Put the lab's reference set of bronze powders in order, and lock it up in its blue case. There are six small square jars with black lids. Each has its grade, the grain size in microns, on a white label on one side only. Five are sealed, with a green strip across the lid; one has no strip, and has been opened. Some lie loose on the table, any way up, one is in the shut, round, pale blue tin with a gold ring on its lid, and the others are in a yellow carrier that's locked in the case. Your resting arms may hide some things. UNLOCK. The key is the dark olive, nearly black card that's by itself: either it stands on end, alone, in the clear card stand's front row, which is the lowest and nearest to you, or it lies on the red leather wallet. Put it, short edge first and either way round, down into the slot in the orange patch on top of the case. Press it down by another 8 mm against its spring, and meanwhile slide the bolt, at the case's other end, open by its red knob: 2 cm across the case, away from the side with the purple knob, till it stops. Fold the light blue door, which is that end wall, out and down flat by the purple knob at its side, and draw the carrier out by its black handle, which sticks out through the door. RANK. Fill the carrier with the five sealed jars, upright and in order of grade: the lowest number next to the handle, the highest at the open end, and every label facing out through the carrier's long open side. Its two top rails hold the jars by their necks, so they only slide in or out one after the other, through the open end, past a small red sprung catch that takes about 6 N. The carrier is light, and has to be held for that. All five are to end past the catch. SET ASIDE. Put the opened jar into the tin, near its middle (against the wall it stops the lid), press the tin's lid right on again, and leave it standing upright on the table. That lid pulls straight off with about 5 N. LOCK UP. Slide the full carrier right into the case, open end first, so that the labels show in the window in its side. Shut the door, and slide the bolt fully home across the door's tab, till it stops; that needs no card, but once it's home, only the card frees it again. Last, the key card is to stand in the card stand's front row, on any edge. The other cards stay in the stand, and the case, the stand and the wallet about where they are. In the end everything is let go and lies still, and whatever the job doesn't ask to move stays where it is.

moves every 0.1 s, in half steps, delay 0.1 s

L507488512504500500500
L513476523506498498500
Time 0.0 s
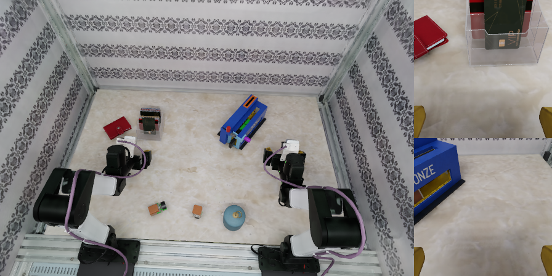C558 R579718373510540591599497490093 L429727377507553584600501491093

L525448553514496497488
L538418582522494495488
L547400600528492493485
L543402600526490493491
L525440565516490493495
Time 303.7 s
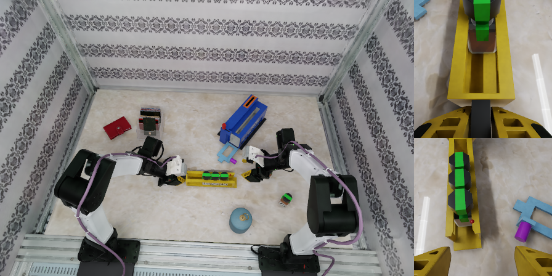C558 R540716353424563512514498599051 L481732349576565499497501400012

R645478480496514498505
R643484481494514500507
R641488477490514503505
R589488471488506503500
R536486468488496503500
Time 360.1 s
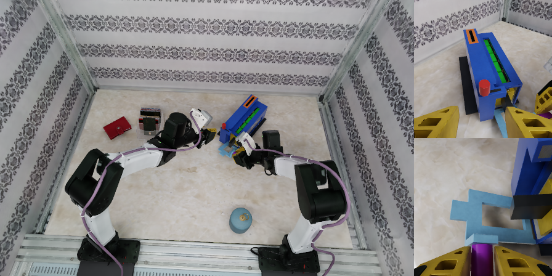C558 R532726374433561542560511580016 L507696386573534559563500423036

R558468567517500485500
R545484550513500487500
R530502533503498490500
R521508521500498494500
R521510521
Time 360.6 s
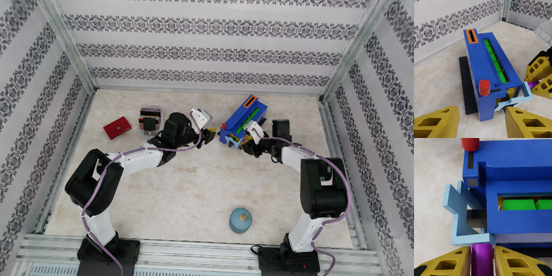C558 R541721385436560549561501579016 L507696386573534559563500423036

R515508513
R511510509
R510510507494498498500
R511510509494498498500
R511510509494498498500
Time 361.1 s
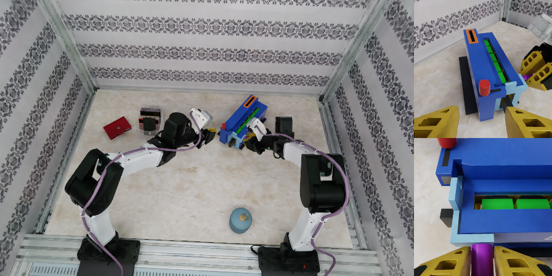C558 R544721388437560549561499579016 L507696386573534559563500423036

R511512509
R511510509
R511510509
R511510509502498494500
R511510509502498494500
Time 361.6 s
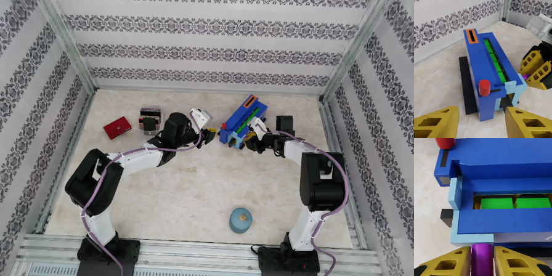C558 R544721388435560547561503579016 L507696386573534559563500423036

R511510509502498494500
R511510509502498494500
R511510509504498492500
R511510509504498492500
R511510509504498492500 L508504506
R511510509504498492500 L515506511
R511512509504498492500 L529514523
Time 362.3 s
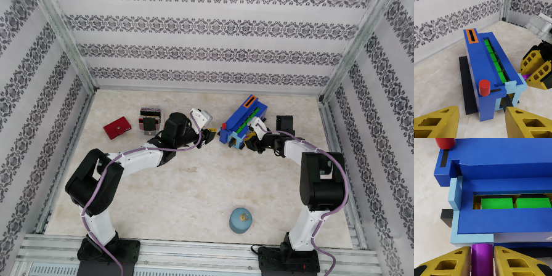C558 R544721388435560547560504580016 L507696386573534559563500423036

R511510509504498492500 L542518530
R511510509504498492500 L552522533
R511510509504498492500 L554520529502502498500
R511510509504498492500 L541508520
R511510509504498492500 L533506516
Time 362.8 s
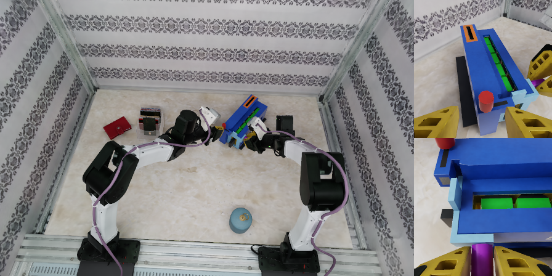C558 R544721388435560547560504580016 L514702392573536558563500422036

R511510509504498492500 L529504515
R511510509504498492500 L527504513
R511510509504498492500 L522506509
R511510509504498492500 L518504507
R511510509504498492500 L518500509504500494500
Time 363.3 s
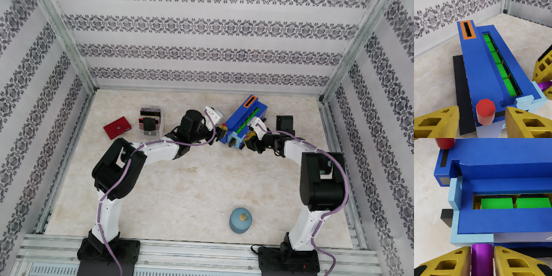C558 R544721388435560547560504580016 L518706395572538558562500422036

R511510509504498492500 L518500509504500494500
R511510509504498492500 L520498507506500494500
R511510509504498492500 L520498505506500494500
R511510509504498492500 L518496505506500494500
R511510509504498492500 L516492503506500494500
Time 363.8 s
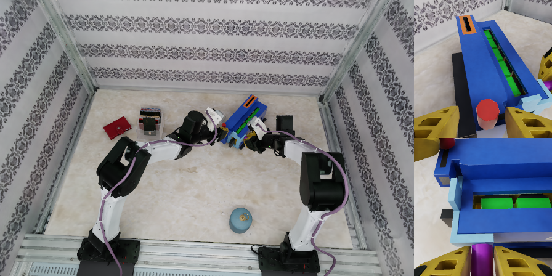C558 R544721388435560547560504580016 L519710396572538558562500422036

R511510509504498492500 L514486503506500494500
R511510509504498492500 L512484501506500494500
R511510509504498492500 L512484501506500494500
R511510509504498492500 L512486501506500494500
R511510509504498492500 L512486501504500494500
R511510509504498492500 L510488501504500494500
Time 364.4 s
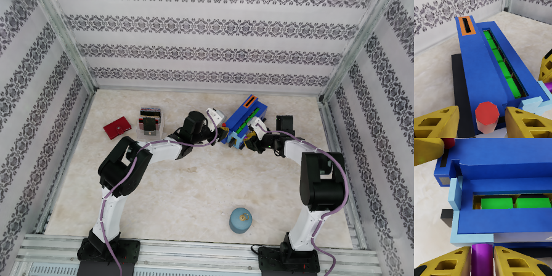C558 R544721388435560547560504580016 L520709397573537558562500422036

R511510509504498492500 L508492500
R511510509504498492500 L502496500
R511510509504500492500
R511510509504498492500
R511510509504498492500 L498504500
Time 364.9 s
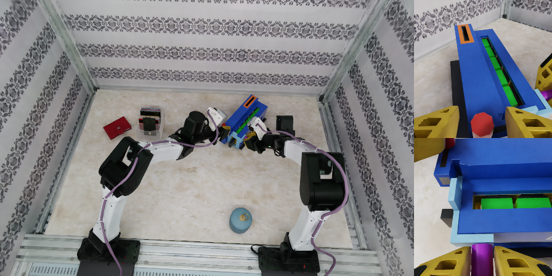C558 R544721388435560547560504580016 L521708397574534559562500422036

R511510509504500492500 L498506500
R511510509504498492500 L498506500
R511512509504498492500 L498504500
R511512509504498492500
R511510509504498492500
R511510509504498492500 L498502500498500502495
R511510509504498492500 L498502500498500502495
R511510509504498492500 L498502500498500502492
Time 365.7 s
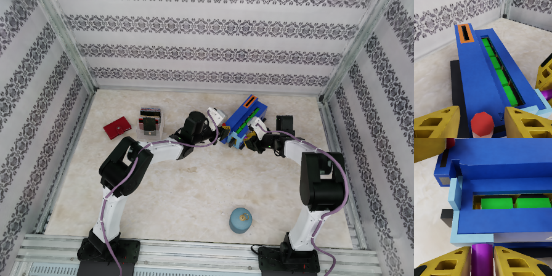C558 R544721388435560547560504580016 L521708397574534559562499422034

R511510509504500492500 L498502500498500502492
R511510509504498492500 L498502500498500502492
R511512509504500492500 L500502500498500502492
R511510509504498492500 L500502500498500502492
R511510509504498492500 L498502498500500502492
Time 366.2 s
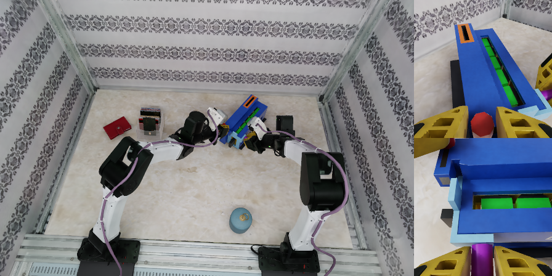C558 R544721388435560547560504580016 L521708397574534559562499422020

R511510509504500492500 L498502500500500502493
R511510509504498492500 L498502500500500502495
R511510509504498492500 L498502500500500500495
R511510509504500492500 L508502492500500500506
R511510509504498492500 L517500485
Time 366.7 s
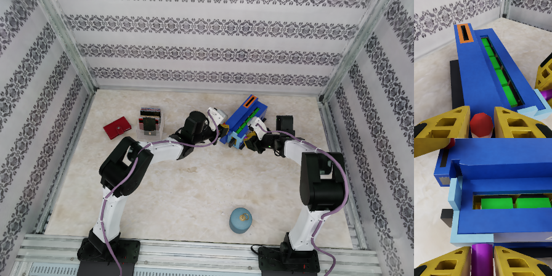C558 R544721388435560547560504580016 L521708397574534558562499422017

R511510509504498492500 L523502481
R511510509504498492500 L527500477
R511510509504498492500 L529500474
R511510509504498492500 L523500481
R511510509504498492500 L521500483
R511510509504498492500 L521500481
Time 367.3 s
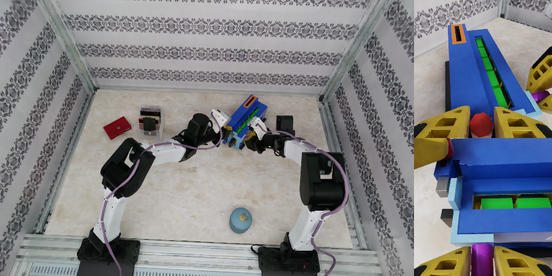C558 R544721388435560547560504580016 L524708395573534559563500422017

R511510509504498492500 L525500479
R511510509504498492500 L527498477
R511510509504498492500 L523500481
R511510509504498492500 L517500485
R511512509504498492500 L517500485
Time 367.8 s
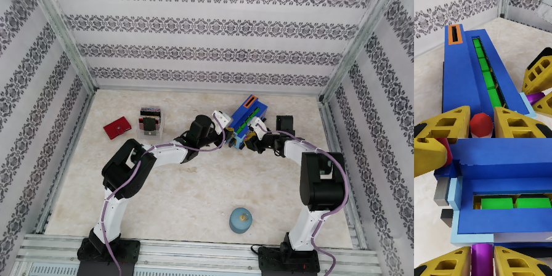C558 R544721388435560547560504580016 L526708393573534560563500423017

R511510509504498492500 L517500485
R511510509504498492500 L517500485
R511510509504498492500 L517500485
R511512509504500492500 L517498485
R511510509504498492500 L517500485
R504508502504498492519 L508500494498502500522
R500504494504498492519 L498500502498502500522
R505492490502500494512 L486490493500502498513
R511480483 L475478483
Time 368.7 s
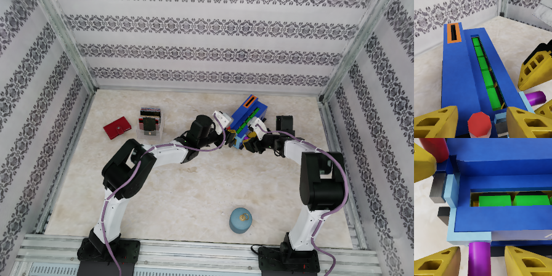C558 R544722389436561547561502579033 L526708393572535559563500423038

R527458471 L456460460
R536436458 L435436443
R549432447 L427412440504504494500
R547444441 L433412443506504494500
R537466438496492500500 L445434449504506494500
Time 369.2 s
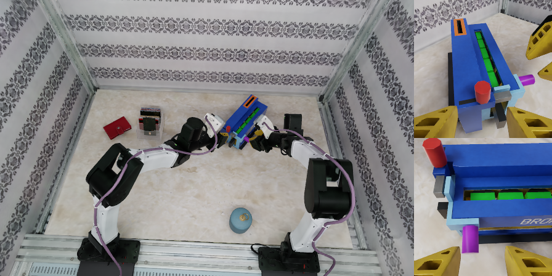C558 R550716387439561551563499578033 L518705387571537560564500423038

R519484441492490502500 L460466454502508498500
R515490441492490502500 L476488465498508500500
R513488445494490504500 L487496473498508500500
R513484447496492504500 L493494478500508500500
R512484451496492504500 L493490478502508498500
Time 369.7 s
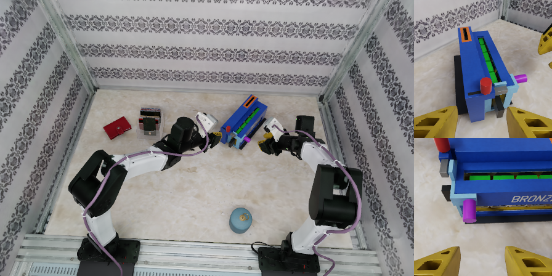C558 R558712382440562550563499578033 L511697383571536561565500424038

R506484454498492504500 L493488480502508498500
R502486458498492504500 L493488480502508498500
R502486458496492504500 L495484484504506498500
R502484460496492504500 L497486490
R502484460496492504500 L500492496
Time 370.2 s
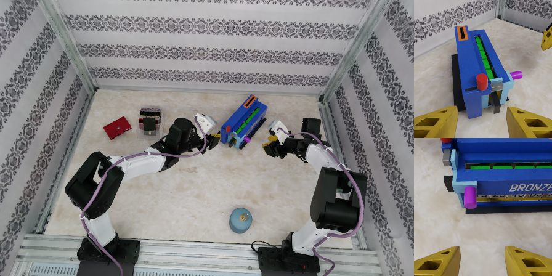C558 R561712379440562550563499578033 L510696380573535559563500422038

R498482464498492504500
R492482468498492506500
R488482471498494506500
R489482473498494506500
R489484473498494506500
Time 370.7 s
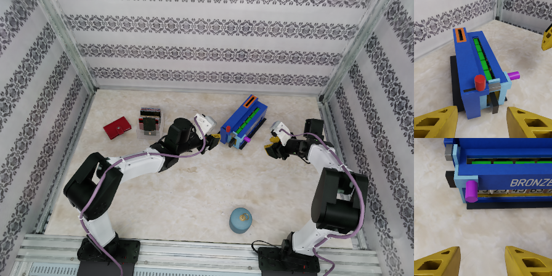C558 R563712377439563549562499578033 L510696380573535558562500422038

R489484473498494506500
R491488476498496504500
R495494484
R497500490
R500504496
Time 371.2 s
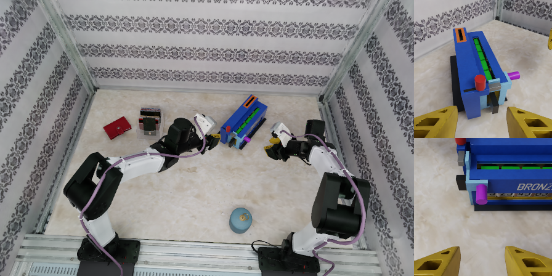C558 R562710374437561548560499580033 L510696380573535558562500422038

hold
hold
hold
hold
hold
hold
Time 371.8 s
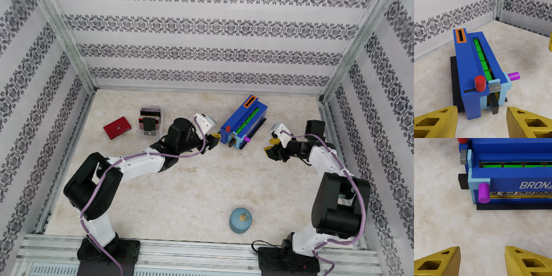C558 R561710374437561547560501580033 L510696380574535558562500422038

hold
hold
hold
hold
hold
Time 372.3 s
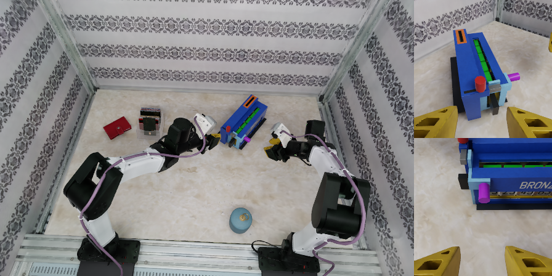C558 R561710374437561547560501580033 L510695380574534558562500422038

hold
hold
hold
hold
hold
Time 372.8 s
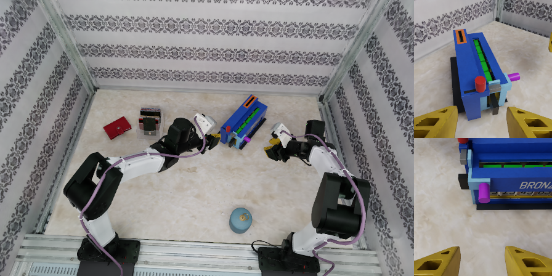C558 R561710374437561547560501580033 L510695380574534558562500422038

hold
hold
hold
hold
hold
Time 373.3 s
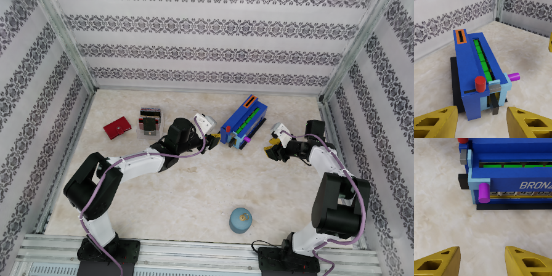C558 R561710374437561547560501580033 L510695380574534558562500422038

done
